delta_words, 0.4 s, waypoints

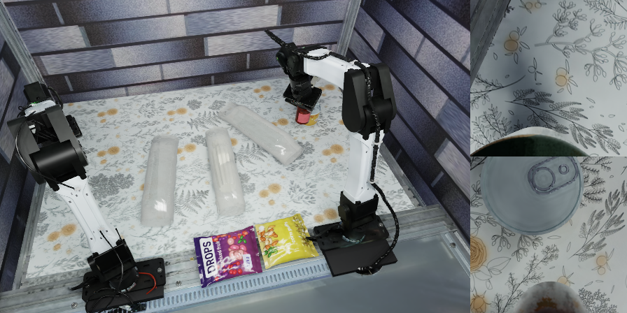R 229 714 825, 27 91 32, 82 -5 -57, 49. L -532 747 709, -29 85 45, 85 0 53, 65. Camera 851, 0 76 65, 100 0 0

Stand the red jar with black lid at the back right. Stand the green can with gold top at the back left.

R right 3 up 47 tipaway 3 cw 1 close 14 L left 3 up 32 away 4 tipaway 4 tipleft 2 close 13
